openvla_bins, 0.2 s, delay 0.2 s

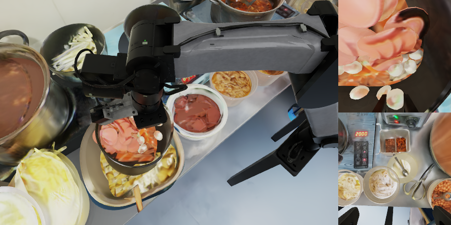R 614 -517 575, -31 10 94, 76 -58 31, 92. L -58 3 507, -12 30 95, -29 -92 25, 20. Camera 591, 0 -45 -89

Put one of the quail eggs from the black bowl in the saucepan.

128 128 128 128 128 128 255 130 107 134 123 123 140 46
